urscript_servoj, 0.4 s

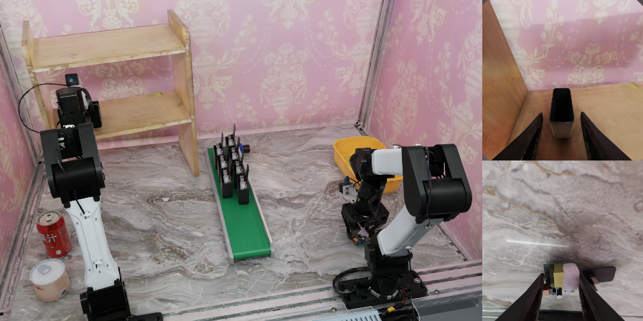R joints -5 67 32 -51 -1 -11, 167 -318 27, 6 1 -100, 11 -99 0, 50. L joints 9 104 76 18 5 1, 560 374 258, 98 6 -19, 6 -100 0, 56. Camera -587 152 852, 80 -16 -58, -20 -98 0
servoj([-0.0826, 1.1680, 0.5606, -0.8965, -0.0151, -0.2004]) # right
rq_move(122) # right
servoj([0.1583, 1.8233, 1.3185, 0.3129, 0.0923, 0.0221]) # left
rq_move(105) # left

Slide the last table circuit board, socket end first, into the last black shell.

servoj([0.1308, 1.3508, 0.7072, -0.8153, 0.0900, 0.4021]) # right
rq_move(139) # right
servoj([0.1589, 1.8230, 1.3214, 0.3076, 0.0941, 0.0149]) # left
